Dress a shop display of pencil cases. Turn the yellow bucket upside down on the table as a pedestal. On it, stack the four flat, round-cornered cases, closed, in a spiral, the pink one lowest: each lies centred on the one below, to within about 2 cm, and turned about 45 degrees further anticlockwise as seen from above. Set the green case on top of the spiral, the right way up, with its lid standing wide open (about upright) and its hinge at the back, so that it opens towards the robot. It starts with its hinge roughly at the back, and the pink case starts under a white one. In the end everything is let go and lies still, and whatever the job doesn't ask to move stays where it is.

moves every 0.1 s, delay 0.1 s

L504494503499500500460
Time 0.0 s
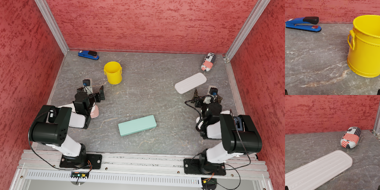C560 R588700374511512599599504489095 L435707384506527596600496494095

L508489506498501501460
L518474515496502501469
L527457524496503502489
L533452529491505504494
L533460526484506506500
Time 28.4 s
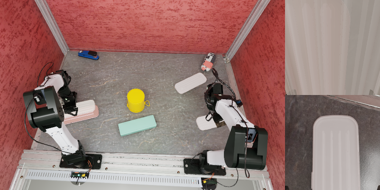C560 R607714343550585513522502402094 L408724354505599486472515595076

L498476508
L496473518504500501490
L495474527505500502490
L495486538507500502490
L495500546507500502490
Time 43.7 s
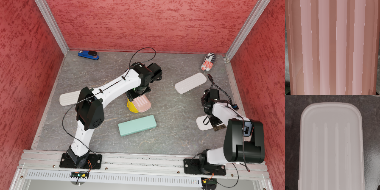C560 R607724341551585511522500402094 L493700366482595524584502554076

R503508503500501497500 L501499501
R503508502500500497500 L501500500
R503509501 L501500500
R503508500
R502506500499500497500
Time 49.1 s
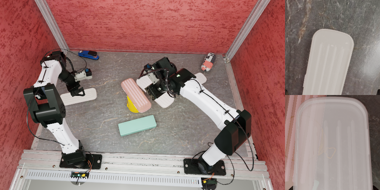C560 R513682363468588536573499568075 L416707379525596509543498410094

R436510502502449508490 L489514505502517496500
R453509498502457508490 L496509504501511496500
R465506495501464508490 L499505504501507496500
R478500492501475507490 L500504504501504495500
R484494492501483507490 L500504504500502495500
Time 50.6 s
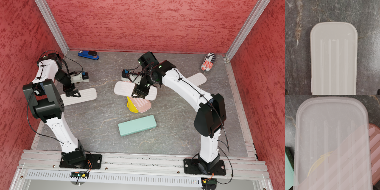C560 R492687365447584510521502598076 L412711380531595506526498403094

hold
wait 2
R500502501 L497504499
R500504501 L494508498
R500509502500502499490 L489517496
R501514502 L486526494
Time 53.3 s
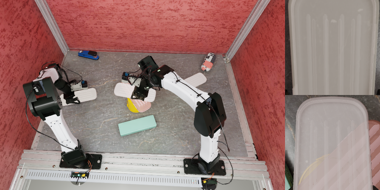C560 R491694366446583511522501597076 L407728378531595506526498403094

R503501498
R503501498
R503501498
R503501499
R503501499
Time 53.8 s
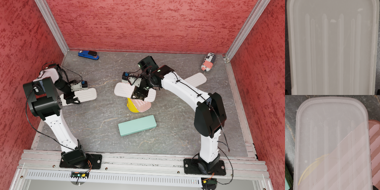C560 R491694366446583512523501597076 L407728378531595506526498403094

R503501499
R502501498
R502500498
R502501498
R502500498
R501500498
R501500498
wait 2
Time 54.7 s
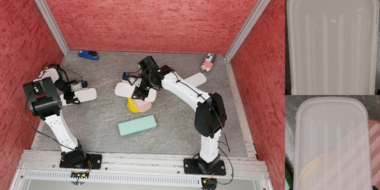C560 R492694366447584513523500597076 L407728378531595506526498403094

hold
hold
hold
R499500499499500500519 L499500500500500501468
R499500499499500500519 L500500499500500501468
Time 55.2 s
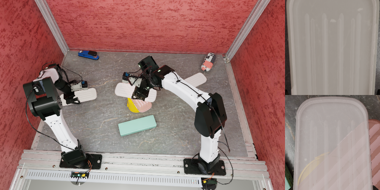C560 R492694366447584512523501597077 L407729378530595506526498403087

R499500500500500500515 L500500500500500500483
R495497505502499502500 L499500500500500500488
R495496505502499502500 L499500500500500500488
R495496505502499502500 L500500500500500500488
R495493504502499502500 L500496500
R495490504502499502500 L500493500
R495481504 L500481500
R496475503 L501470500
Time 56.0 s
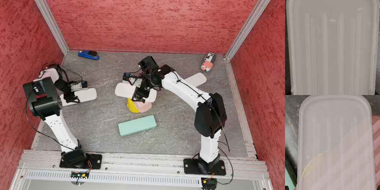C560 R493693365448585511524502597093 L407729378530595506526497403076

R498469503501501501500 L504456501501499500490
R500469501 L507445504503498501490
R510473502500509499500 L516438504504495500490
R518475505500517498500 L525435503504494499490
R534480510502529498500 L538434501503492498490
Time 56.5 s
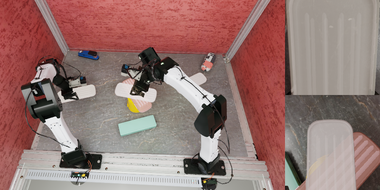C560 R492681367447583515527500596093 L409716378530595506528497404076

R546474515505538500500 L546434500502491497490
R556475521509545502500 L554434499503489496490
R558478530511549503500 L559435498503488496490
R558489535512550503500 L564440496503487495490
R558498538512551503500 L567445495503487495490
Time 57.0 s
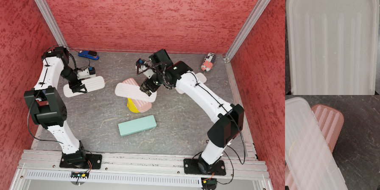C560 R510676369462584538566495575093 L427696377529595509534498406076

R560504539512551503500 L569452494502487496490
R560504540514551503500 L570457494502486496490
R560505540515552504500 L570462495503486497490
R560507539516552503500 L569466496503486498490
R561512539516552503500 L569471497504486499490
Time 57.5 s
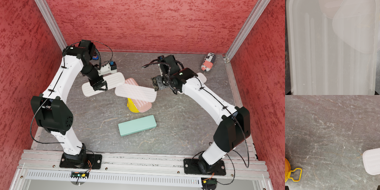C560 R532684379494581558596489525093 L457684371531595509541496409076

R561517539516552502500 L569476498504486499490
R561530539515551501500 L564486500503486499490
R561538537513551501500 L560495503502487500490
R559539535513550500500 L550503507502488501490
R557537533514549500500 L543506509503490501490
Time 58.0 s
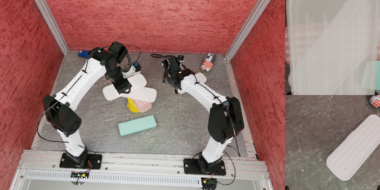C560 R554696391531575559593489465093 L484680365527596510547496412076

R549528531515544500500 L529503511504491500490
R543521528515539499500 L520500513505493499490
R537516522513533498500 L512494514506495498490
R533515517510529497500 L510491514506496497490
R528513511508523497500 L509489513506498496490
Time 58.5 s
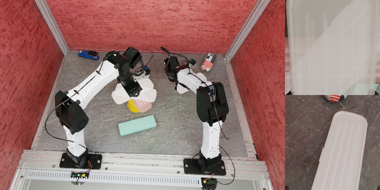C560 R570711401555570544566496425093 L491685364522597509553496415076

R525511507506519496500 L510489512506498496490
R519505503504513496500 L509490511506499496490
R513500502503509495500 L509490511506499496490
R510497500502505495500 L508491510505499497490
R508497500502504495500 L506494507503500498490
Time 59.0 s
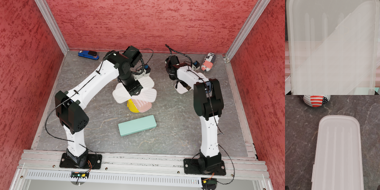C560 R576716404562569537551500414093 L492683365524596513554498416076

R508498500501503495500 L503498504
R508498500501503495500
R507498500500502495500 L499502499
R505499500500501496500
R503499500
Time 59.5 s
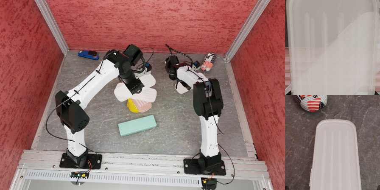C560 R577715404565567536549499413093 L494682367525596515554499416076

hold
hold
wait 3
R503504502 L500503499
R507507504500500501500 L500505498
R511515506500501501500 L500509498500499500490
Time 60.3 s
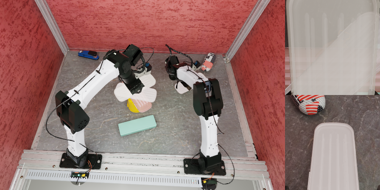C560 R578715404567565536548499412093 L494682367525596515554499416076

R512520507 L500513498
R509522505 L501510498
R504522503 L502503500
R500521501 L502499501503499498490
R498519500 L502498500503499498490
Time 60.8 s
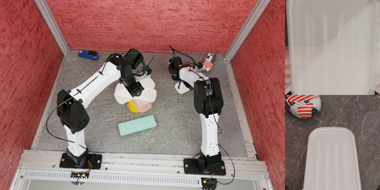C560 R583720406568565535546499411093 L494688366523597512555498416076

R498519499 L501497499503499498490
R499517499 L500497498503499498490
R499514499 L500497498
R499514498 L500498498
R499515498 L500499498
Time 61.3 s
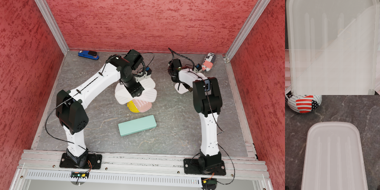C560 R583724406568565535547500411093 L494689367524596514555498416076

R498516497 L499500498
R498514497 L499500498
R499511497 L499500498
R498508497 L499500497
R498508497 L499500497
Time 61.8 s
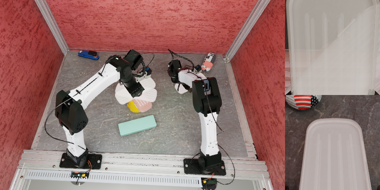C560 R583726407568565536547500412093 L494689367525596515555499416076

R498508496 L499500498
R499507497 L499500498
R498505498 L499500498
R498502500 L499500498
L499500498
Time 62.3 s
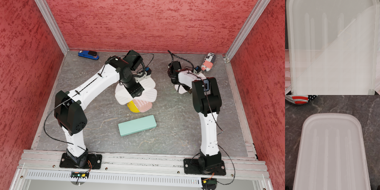C560 R583728406567565535547499412093 L494689366526595516555499417076

L499500498
L499500498
L499500498
hold
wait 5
R500499500500501500468 L499500499499500501520
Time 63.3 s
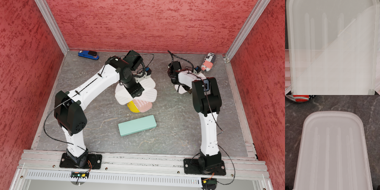C560 R583728406566566535548499412093 L494689366525595516555499417076

R500499500500501500468 L499500499499500501520
R500499500500501500482 L500499499499500500515
R500498500500501499487 L502498504
R500498500500501500487 L503497505
R500498501500501500487 L503497506
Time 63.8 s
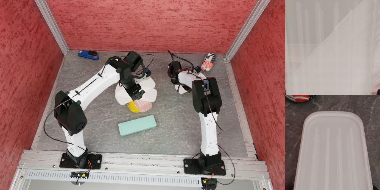C560 R583728406566566535548499412075 L493690365523596514555498417094

R500495501 L503494506
R499491502 L503491505
R499480502 L503483505
R498469502 L502479503
R494457501502496501490 L500474501
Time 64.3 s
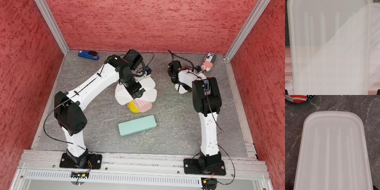C560 R583727405567567533547496412075 L494686366525595516555499417094

R489446499503493501490 L498474499499500501500
R480435494503488503490 L491479488500500503500
R471430491502483503490 L485482478501501504500
R458432484500478504490 L474490460503502504500
R450438477497476503490 L466491446505504502500
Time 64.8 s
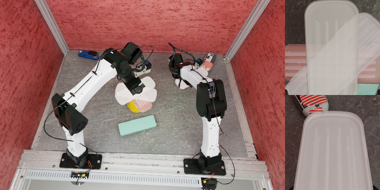C560 R578709404562567540555499417075 L493676364525595518555501416094

R445445472496475503490 L461498438506506501500
R442449469496475503490 L465504442506508499500
R439452468497476503490 L472520448504510498500
R437452468499477503490 L477532451502512499500
R435454467501479504490 L485542459500513498500
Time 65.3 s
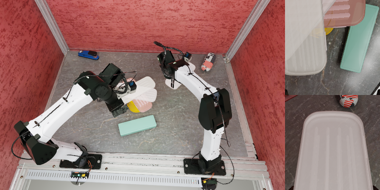C560 R555691395545571553577498437075 L475678338525595519548505413094

R434457465501480504490 L493545464499514497500
R434462464502482504490 L503544477499513496500
R434465464502484504490 L509541486499512495500
R435472464503485503490 L514534495500511494500
R435478465503487502490 L515530499500510494500
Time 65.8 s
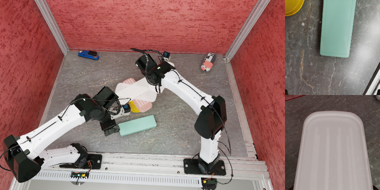C560 R526678382527572564592501460075 L469697325526596511536501407094

R439492468503489499490 L514521500501508494500
R442500471503491497490 L513515501501507495500
R454504476505494496490 L510509501501505496500
R462503482507496496490 L508505501500504497500
R480499491507499498490 L506505499500503498500
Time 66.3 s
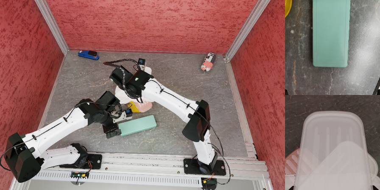C560 R499676370516571568597500477075 L472704324530595509530500405094

R492495499506501499490 L504505498
R500492504505502500490 L503505498
R502491505505502501490 L502504498
R501493505504501501490 L502503498
R500494505504501501490 L502502499
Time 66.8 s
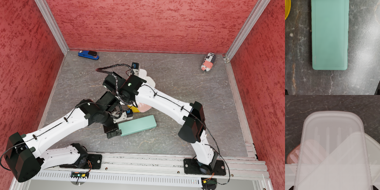C560 R495677367516569570598498479075 L473704324531594509529500404094

R500495504503501501490 L501502499
R500496504
R500497502
R499497502
R499498501
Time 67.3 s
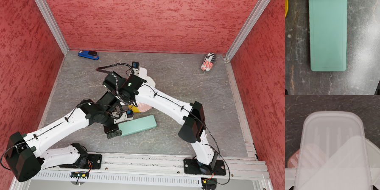C560 R495676368517567572598499478075 L473705324532594508528499404094

hold
hold
hold
hold
hold
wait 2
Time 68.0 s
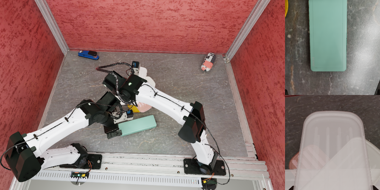C560 R495675368516567572598500478075 L473705324532594508528499404094

hold
L502505501501500496500
L504510502502499492500
R500502499 L514520507505499484500
R500502499 L524523515509499476500
R500506500 L533525522510499473500
R500509500500499499490 L539522528512499473500
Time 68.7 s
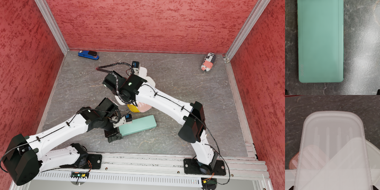C560 R495675368516567572598500478075 L474716322541591508527496404094

R499515501 L536514528511499477500
R500519500501499498490 L529509525510499482500
R500517500 L517506516505498489500
R500514500 L512500514505498492500
R500506500 L507498510503498494500
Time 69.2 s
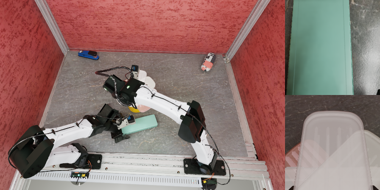C560 R495683369518567572598498478075 L483725327557581513526498403094

R500501500 L505496508502498496500
R502501497 L504496507501498496500
R502501496 L503496506501498497500
R502501496 L502497506501498497500
R502501496 L501497505501498498500
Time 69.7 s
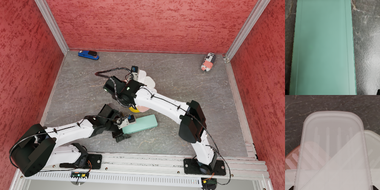C560 R494684370517565574597499478075 L484725328560579515526499403094

R502501496 L501498504
R502501496 L501499502
R502501496
R502501496
R502501497
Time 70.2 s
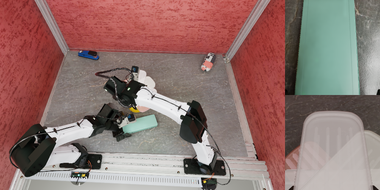C560 R495684369517565574598500478075 L484724329561578516527499404094

R502501498
R502501498
R501501498
R501501498
hold
hold
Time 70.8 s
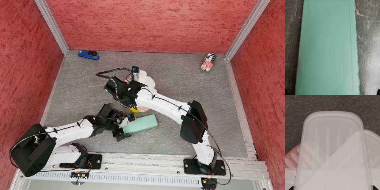C560 R495684369517565574598499478075 L484725329561578516527499404094

hold
hold
R500501500500500500519 L499500500500500500460
R500501500500500500519 L499500500500500500460
R500501500500500500515 L499500500499500500477
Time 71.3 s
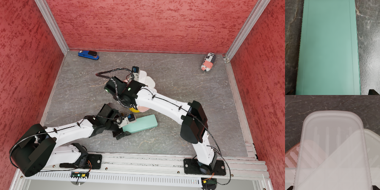C560 R495684369517566573598499478086 L484724329561578516527499404071

L499500500499500500488
L499500499499500500488
L500501499500500501488
R499497500
R499493500
R499484501
R499476501
